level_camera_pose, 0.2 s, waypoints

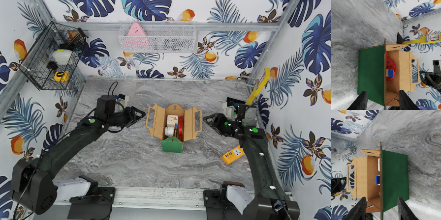R 185 684 400, -61 55 56, 63 77 -8, 44. L -122 689 432, 73 52 43, 60 -80 -4, 45. Camera 903, -1 83 56, 100 1 0
R546671350439555556563577492044 L469672358573552543560420496045

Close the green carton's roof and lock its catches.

R546671350439556556563578492046 L469672358573552543560420496046
